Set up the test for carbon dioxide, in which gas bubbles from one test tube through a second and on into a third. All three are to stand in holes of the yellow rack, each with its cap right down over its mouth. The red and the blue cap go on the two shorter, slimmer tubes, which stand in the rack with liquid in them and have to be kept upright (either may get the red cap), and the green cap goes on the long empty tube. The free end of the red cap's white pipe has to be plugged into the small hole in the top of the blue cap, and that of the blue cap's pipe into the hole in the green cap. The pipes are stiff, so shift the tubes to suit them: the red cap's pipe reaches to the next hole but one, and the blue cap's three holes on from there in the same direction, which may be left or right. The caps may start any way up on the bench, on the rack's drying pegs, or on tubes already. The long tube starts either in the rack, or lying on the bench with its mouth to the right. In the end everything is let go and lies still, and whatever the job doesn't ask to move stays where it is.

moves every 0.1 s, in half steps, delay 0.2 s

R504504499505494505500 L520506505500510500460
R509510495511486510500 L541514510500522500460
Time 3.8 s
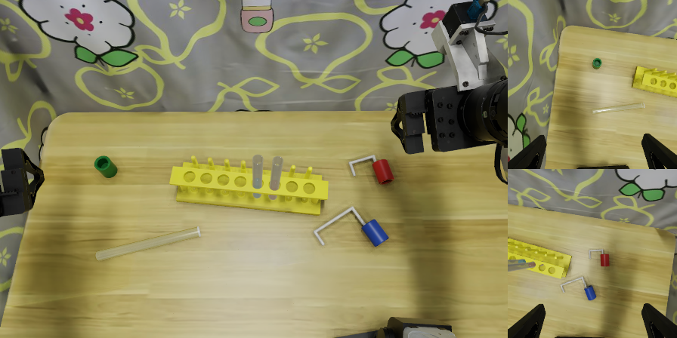C567 R558605310492590544599501516095 L424606288496589545599498513095

R511514493518476517500 L564522517500534502472
R509510493526468520500 L578520520502542502492
R498500500526468518500 L562510516506534501500
R494498503528464518500 L562506518508536501500
R493500505532462520500 L570510519508540501500
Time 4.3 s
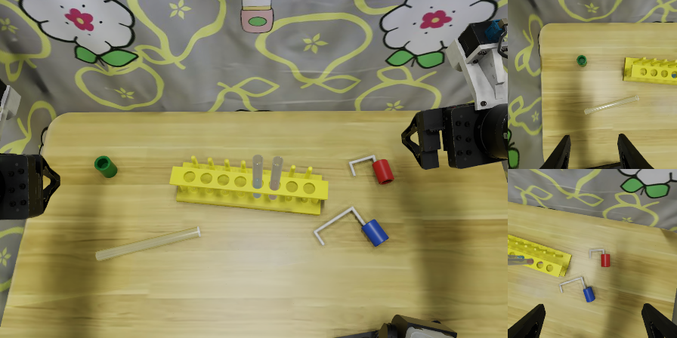C567 R562610307484587547598507521095 L434611290503591542600498496048

R494500501526468518500 L564506517508536499500
R492500499528466518500 L570510517506538499500
R490496501530462518500 L572510520506540499500
R490498499526468518500 L564510519504534499500
R490498497526468518500 L570516521502538498500
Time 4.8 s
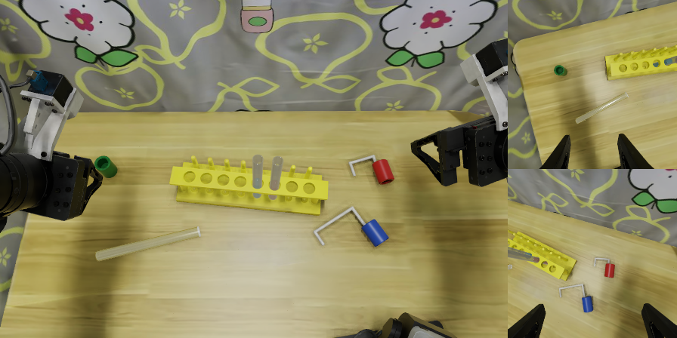C567 R565612307468579553592513536095 L446614293512590542596500473048

R488502496524466519500 L573522524502540498500
R490504497520472519500 L566520521502536498500
R484502496512478516500 L570520519503538496500
R478496495509484511500 L574520522503540496500
R480494495507490511500 L566516519501536496500
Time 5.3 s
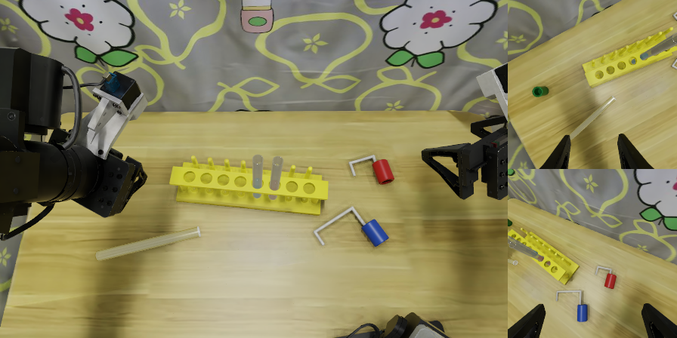C567 R567613307456569557586514550095 L459618296521590538587501451048

R485496494503494510500 L572520520500540498500
R487496494501496510500 L578518520502542498500
R489498494501496508500 L570508519504536497500
R492500497 L574506522505538495500
L577504526507542495500
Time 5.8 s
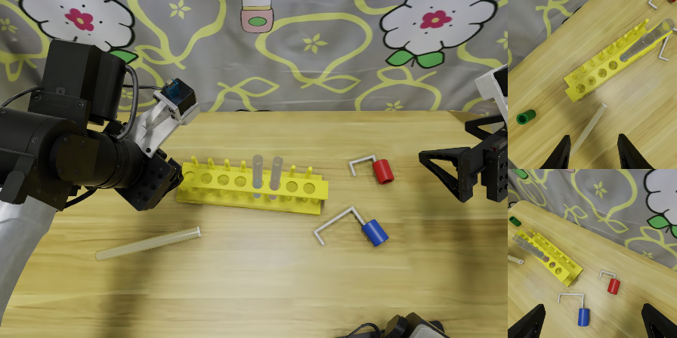C567 R565612306451566557583515555095 L472624299528591530573500432048

L568502523507536495500
L572506520505538495500
L566506517503536494500
L566502519503536494500
L553500513503528494500
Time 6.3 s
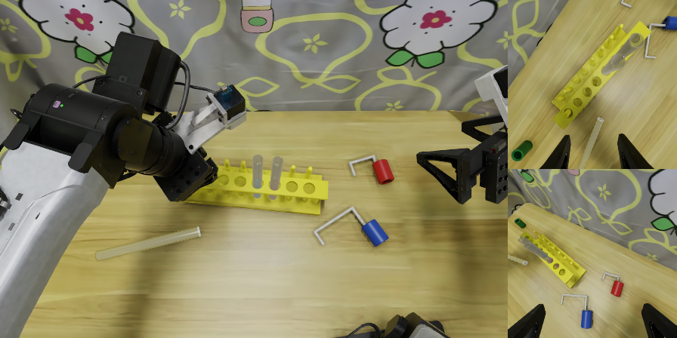C567 R564612306449564557582516556095 L483628303533591523557500418048

L543502508503524494500
L538500505503522494500
L539500507503522494500
L537502509501520494500
L533502506501516494500
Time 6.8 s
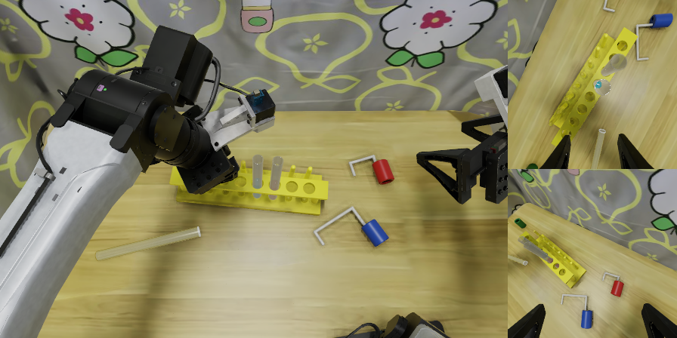C567 R564612306449564557582516555095 L491630305537591518543501410048

L529500506501516494500
L530498504501514494500
L532498504501516494500
L528498504501512494500
L522496503499510494500
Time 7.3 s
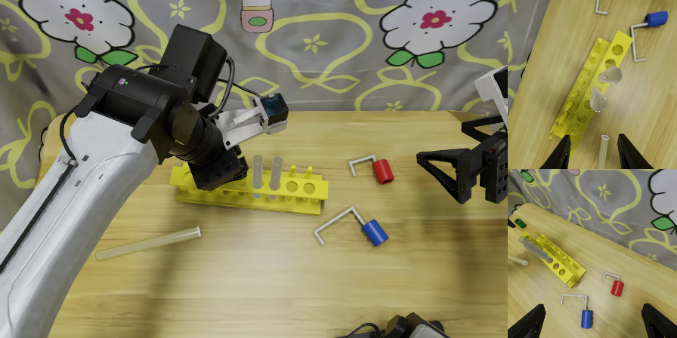C567 R564612306449564557582516555095 L494632306538591516536501407048

L518494500499506494500
L516492500499506494500
L514492500499504494500
L514492500499504494500
L512494498499504496500
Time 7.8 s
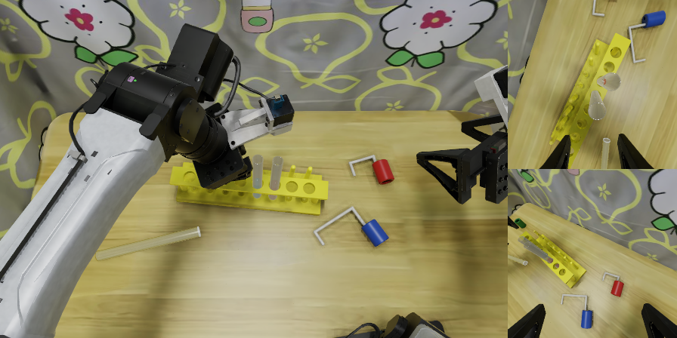C567 R564612306449564557582516555095 L496633307538591515533501406048

L508498497
L503500496
hold
L499502496
L496502497
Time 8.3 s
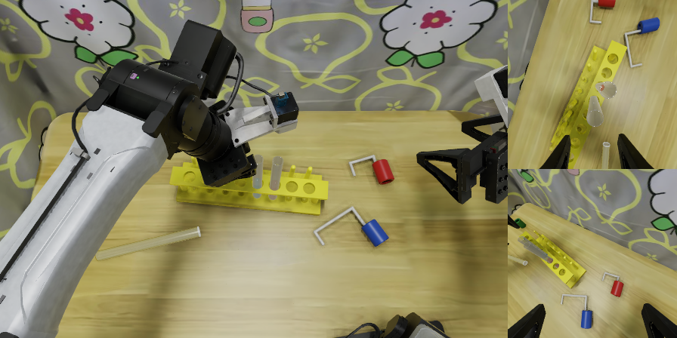C567 R564612306449564557582516556095 L498632307541590514531501405048

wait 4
L504508503
L508516503
L515532506
L521544509
L519544509
L517540510
L514532514
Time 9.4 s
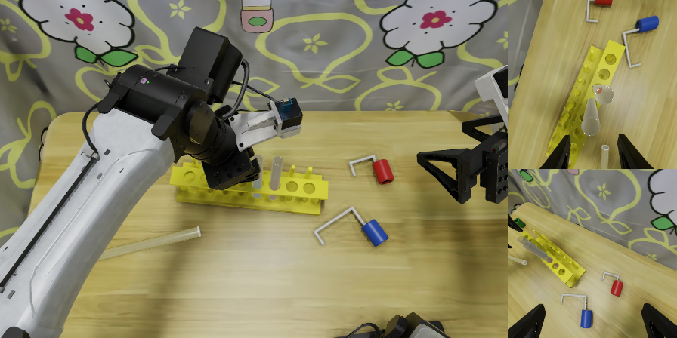C567 R564613306449565557582516555095 L500635306541590512530500405048

L513530512
L511530511
L509526509
L507526509
L507526509
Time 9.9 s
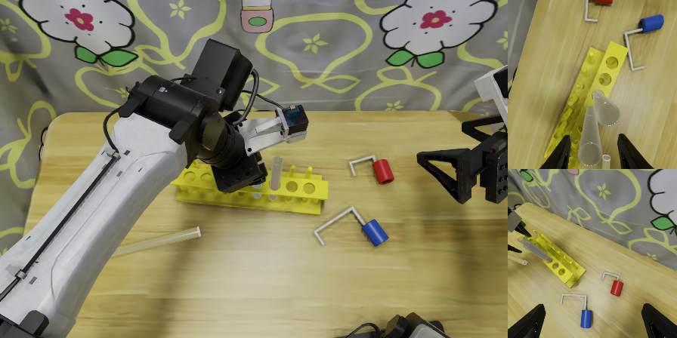C567 R564613306449565557582516555095 L502640307542590512530499404048

L507528509
L507528507
L503522506
L501518506
L499514506
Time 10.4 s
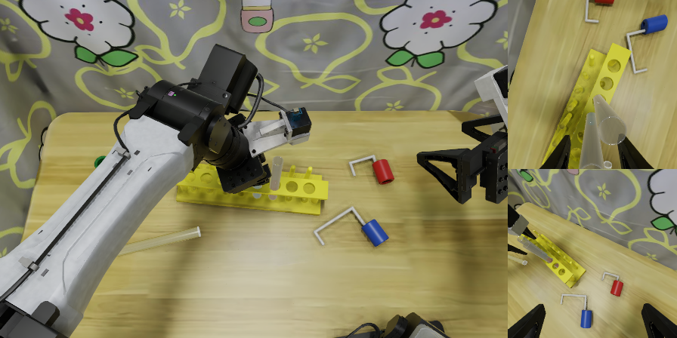C567 R564613306449565557582516555095 L504643308542590512529499404048

L499514506
L497514504
L497514504
L497512504
L500508502
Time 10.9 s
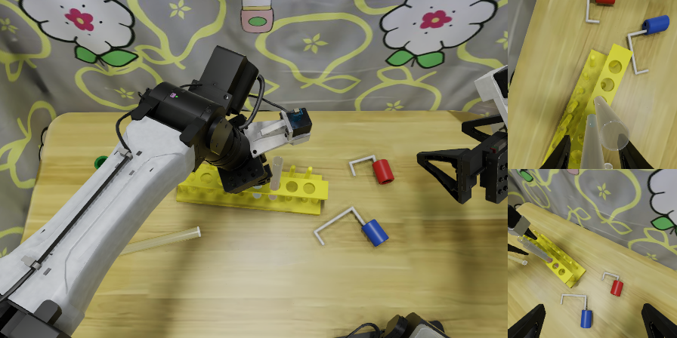C567 R564613306449565557582516555095 L504643308542590513530500405048

hold
hold
hold
hold
L498498500500500498460
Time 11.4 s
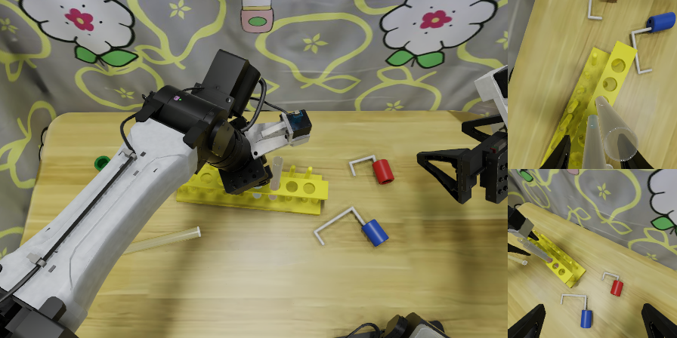C567 R564613306449565557582516555095 L504645309541590514531500405048

L498498500500500498460
L498498500500500498473
L500498500500500498484
L500498498500500498484
L500496498500500498484
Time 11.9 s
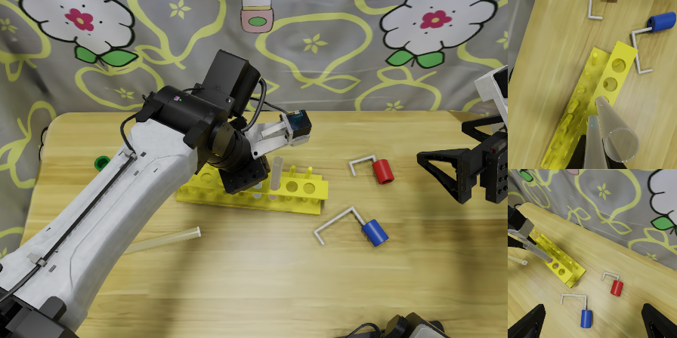C567 R564613306449565557582516555095 L504645309541590514531500405017

L500486498
L500476498
L500450498
L501424496
L500404498
L497406494
L495420489
L494432487494502503490
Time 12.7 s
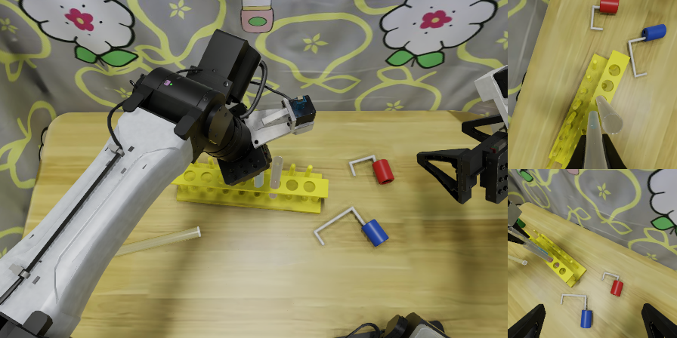C567 R564613306449565557582516555095 L504634309542589516531502405017

L489446489492502503490
L483454488491502505490
L473476488491500505490
L467494492492500503490
L467508494494502503490
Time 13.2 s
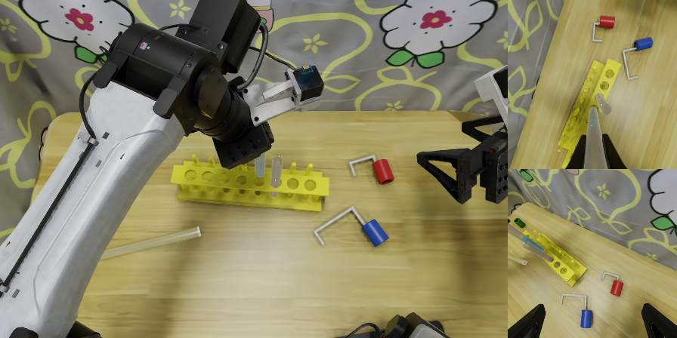C567 R564613306449565557582516555095 L504621310542589517531503405017

L471508494
L477504493
L481496493
L480492495
L480488495
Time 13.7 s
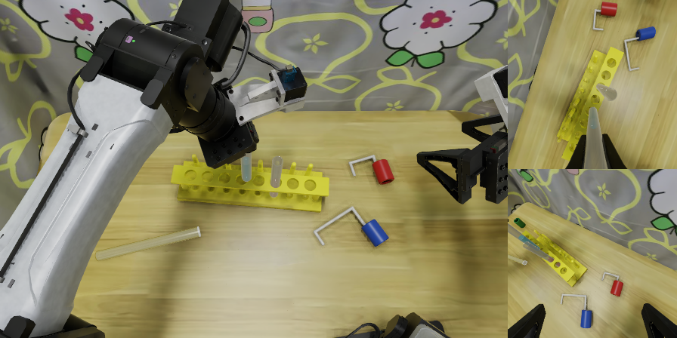C567 R564613306449565557582516555095 L499624310540591513532500405017

L487482494
L493476495506502497490
L497472496507502495490
L497470496507502495490
L499472496506502497490
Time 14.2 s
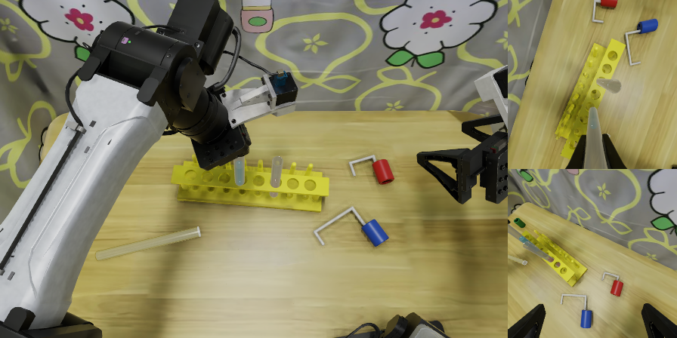C567 R564613306449565557582516555095 L496626310539592511532498405017

L497472496506502497490
L497474496506502497490
L498478498
L498488500
L500496500
hold
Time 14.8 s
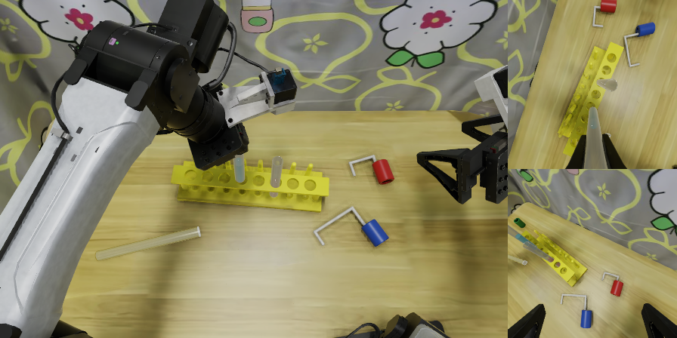C567 R564613306449565557582516555095 L496623309540590514531501405017

hold
hold
hold
hold
hold
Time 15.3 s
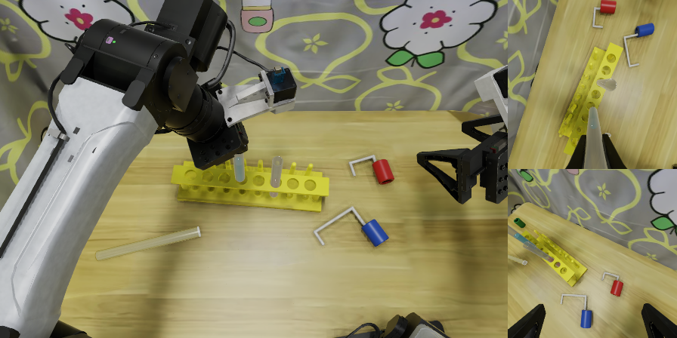C567 R564613306449565557582516555095 L496622309540590514531501405017

L501506506
L502508512
L502514512
L503522510
L503532508
L503538508
L503536508
L503528508
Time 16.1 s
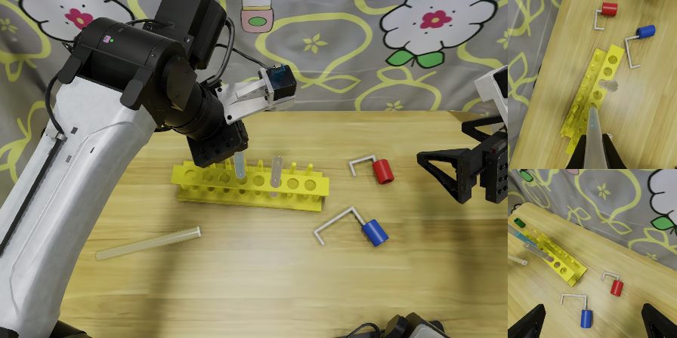C567 R564613306449565557582516555095 L496622310541590515531501405017

L503520508
L503520506
L501526506
L501532504
L501532504
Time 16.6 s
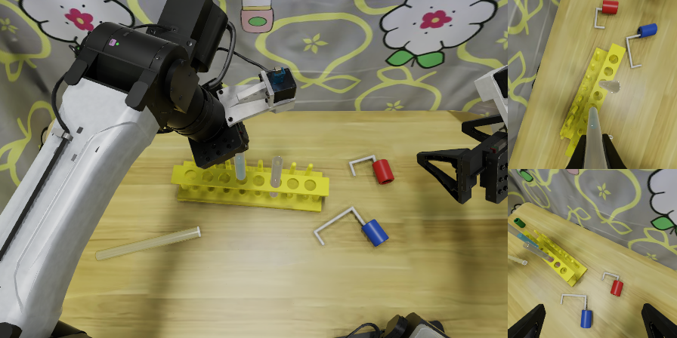C567 R564613306449565557582516555095 L496624310541590515531501405017

L503526506
L503522506
L501520506
L501522504
L502520502
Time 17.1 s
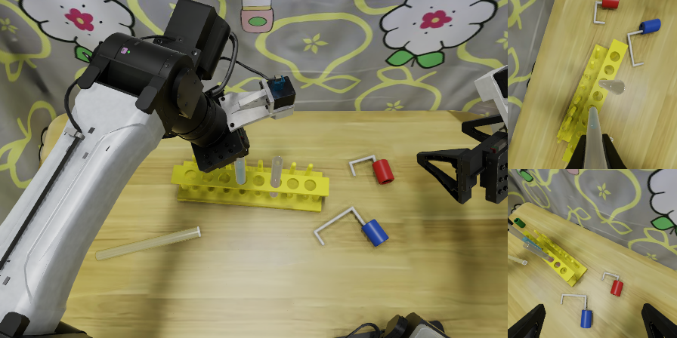C567 R564613306449565557582516555095 L496629310540591513531500405017

L502516502
L502514502
L502512502
L500512500
L500510500
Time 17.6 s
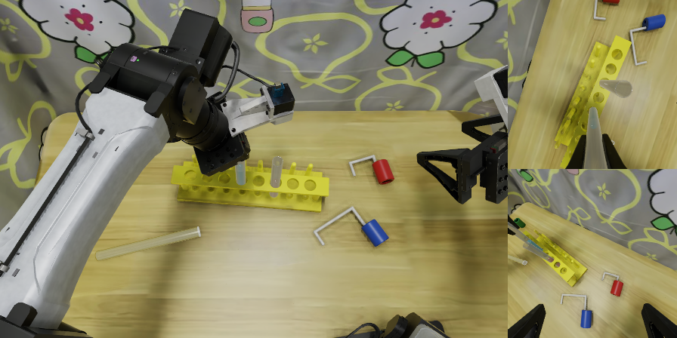C567 R564613306449565557582516555095 L497633310540591512531499405017

L500510502
L500506502
L502508502
L500508500504498497490
L500508500
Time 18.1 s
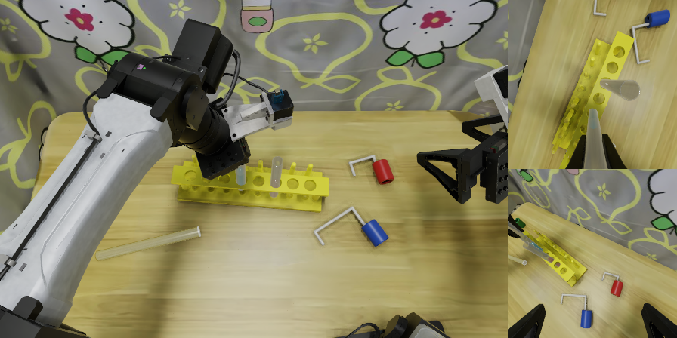C567 R564613306449565557582516555095 L497637311540591512531499405017

L500508500
L502506502
L502506502
L502508502
L502510502
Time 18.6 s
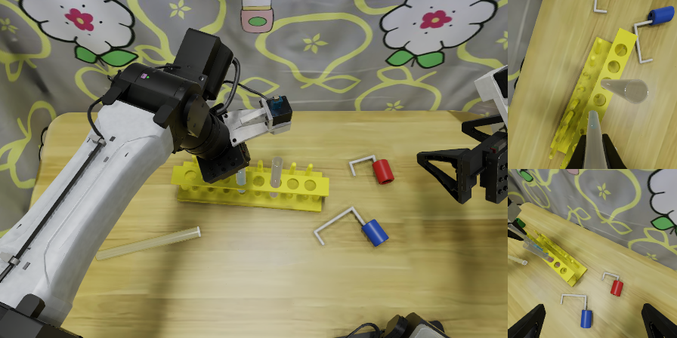C567 R564613306449565557582516555095 L496640310540591512531499405017

L500508500
L500508500
L500508500
L500506502
L502508502
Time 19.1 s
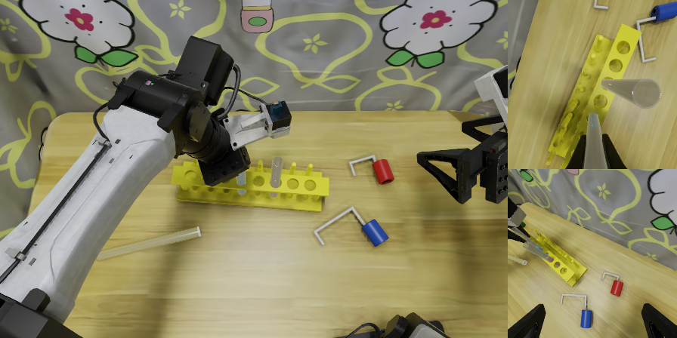C567 R564613306449565557582516555095 L496643310540591512531499405017

L502508502
L500510502
L500504500
hold
hold
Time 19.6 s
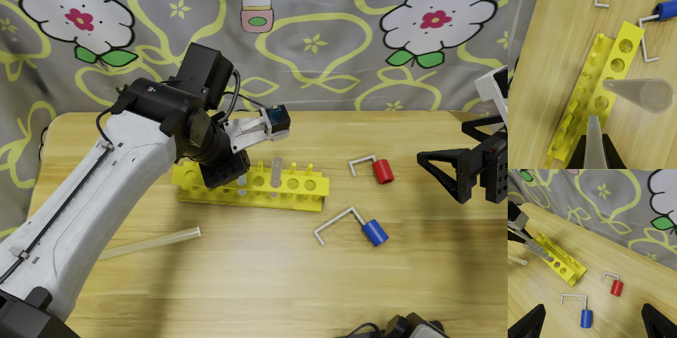C567 R564613306449565557582516555095 L497645311540591513531500405017

hold
hold
hold
hold
hold
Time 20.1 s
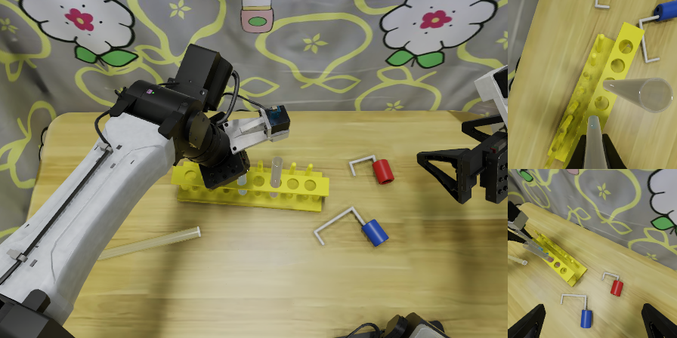C567 R564613306449565557582516555095 L497645311541590514531500405017

hold
hold
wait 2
L500502500500502500519
L500502500500502500519
L500502500500502500516
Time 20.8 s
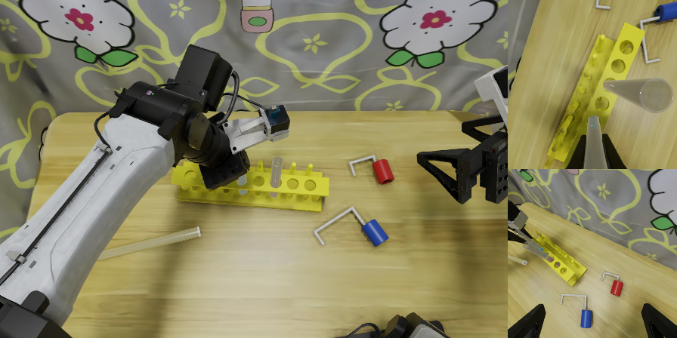C567 R564613306449565557582516555095 L497645311541590514532500405018

hold
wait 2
L496490497
L490480497
L481458493
L475436489
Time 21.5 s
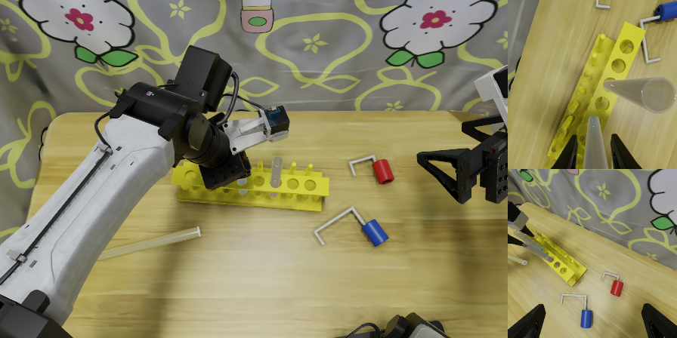C567 R564613306449565557582516555095 L496645311541590514531500405034

L476424487
L476422481
L474438466497502506500
L474456454494504511500
L468476435491504519513
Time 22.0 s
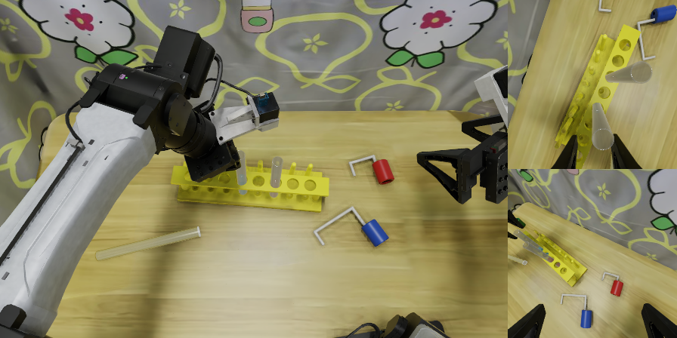C567 R564613306449565557582516555095 L492637311541590515532501405034

L462490422493504525513
L455504413492504529507
L452518405492504533500
L455524415492504533500
L450532423491504535500
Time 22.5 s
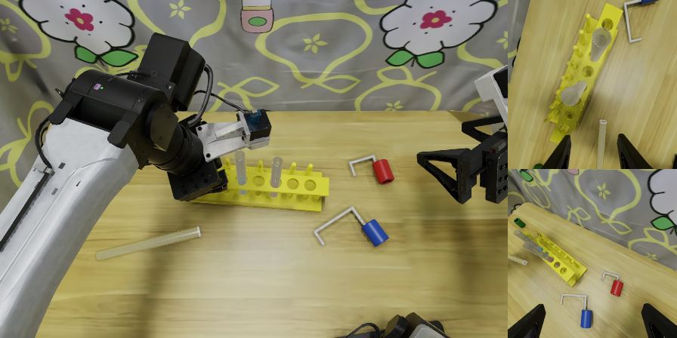C567 R564613306449565557582516555095 L486633300533594511531500405047

L445538428491502535500
L439542427491502535500
L455528448494502527500
L453530457496504528500
L449540461496504530500
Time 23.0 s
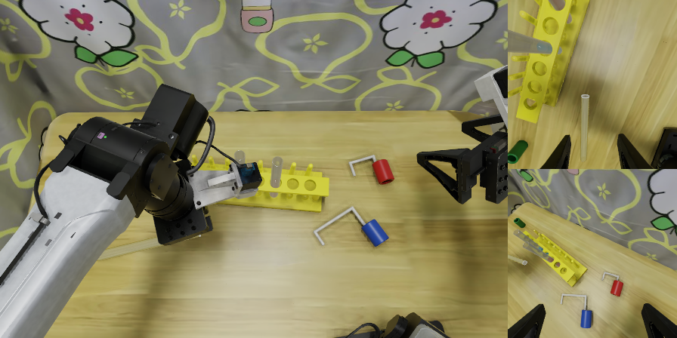C567 R564613306449565557582516555095 L478641286516599504528499404047

L437554455494504533500
L452536469496504528500
L452536494499506526500
L450542510500506528500
L446556511496506530500
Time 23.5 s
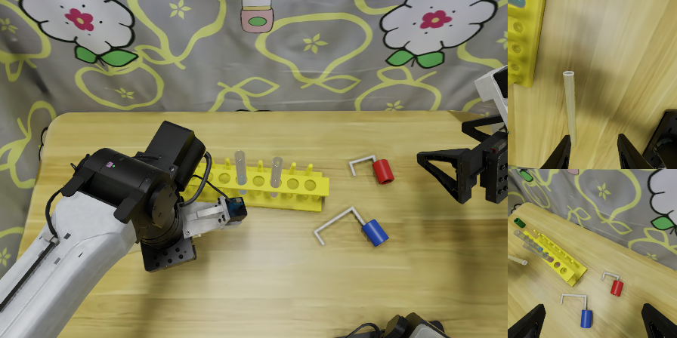C567 R564613306449565557582516555095 L470649278502600499527498404047

L450550510494504527500
L459542519495504526500
L467532524497504522500
L471528524497504522500
L473524523497504520500
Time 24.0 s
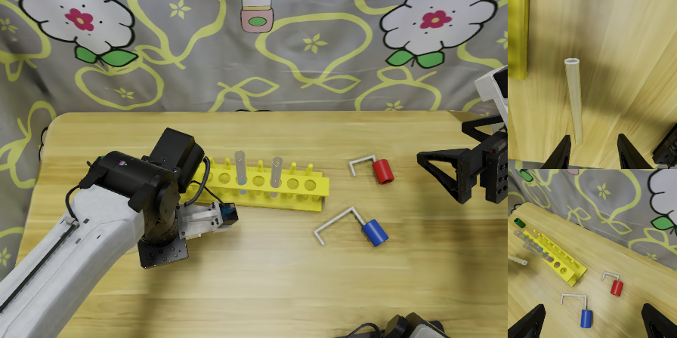C567 R564613306449565557582516555095 L464658280490599497525499403047

L477518519498504518500
L480512517498504516500
L482508518498502514500
L482506518498502514500
L482508518498502514500
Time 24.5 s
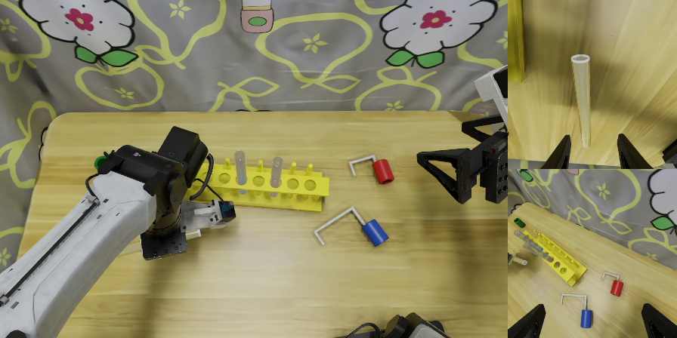C567 R564613306449565557582516555095 L461663283483598495524499403047

L484506514498502512500
L485502510499502510500
L487498506499502510500
L489496505499502510500
L489496505499502508500
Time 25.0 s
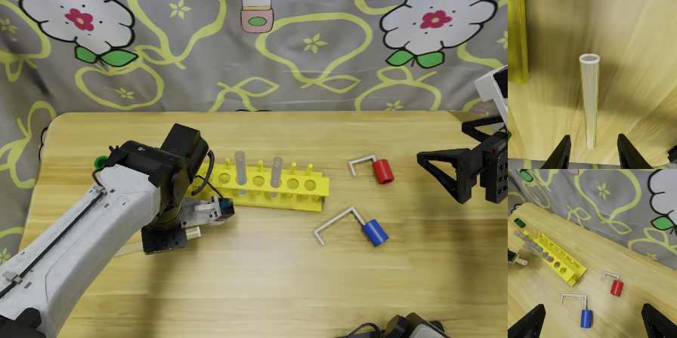C567 R564613306449565557582516555095 L460664285481598495523499403047

L490498503499502508500
L492498499497500508500
L492498497497500506500
L495498495
L497498494
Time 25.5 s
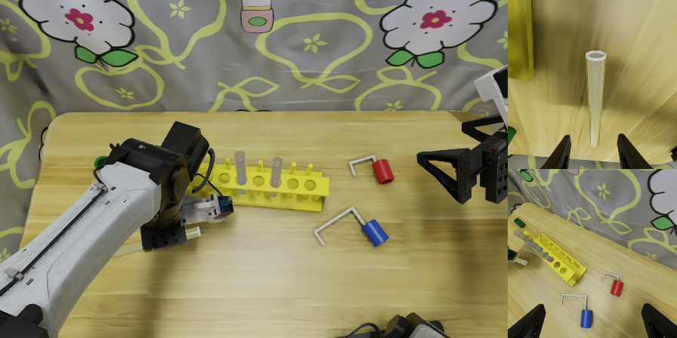C567 R564613306449565557582516555095 L459664287478598496523501403047

L499500494
L501500496
hold
hold
hold
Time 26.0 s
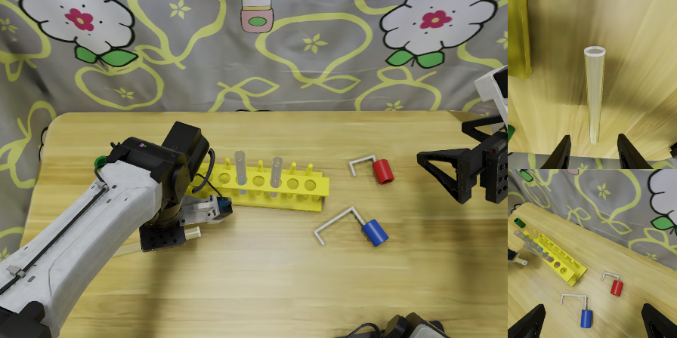C567 R564613306449565557582516555095 L458664286477597495523500403047

L498510498
L496518497
L493534495
L490548497
L490542499
L491540505
L493536507
L493536505
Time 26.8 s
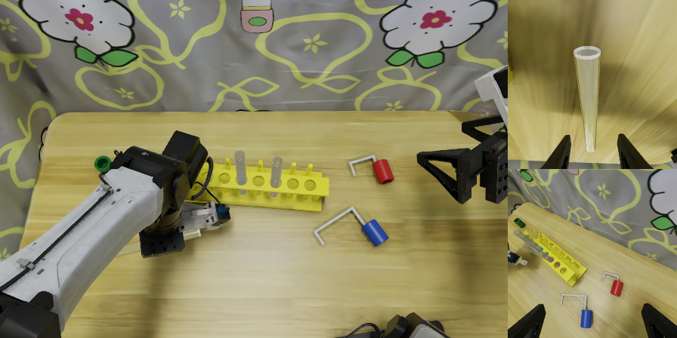C567 R564613306449565557582516555095 L457669284476597493523499403047

L492534503
L493526505
L493524505
L494524503
L492528501
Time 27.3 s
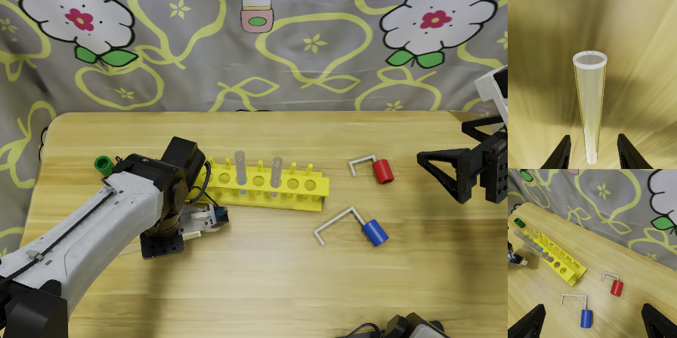C567 R564613306449565557582516555095 L456673285477597494523499403047

L492526499
L494520501
L496514501
L496510501
L494510499
